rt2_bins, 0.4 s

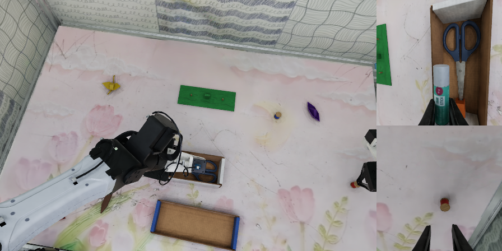R 327 -442 74, 0 1 -100, 18 -98 -1, 27. L 315 68 86, 31 -35 -88, -94 2 -34, 18. Camera 150 12 767, 35 4 -94, 15 -99 1

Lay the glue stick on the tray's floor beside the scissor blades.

0 128 128 128 128 128 128 134 130 130 103 132 129 131 220
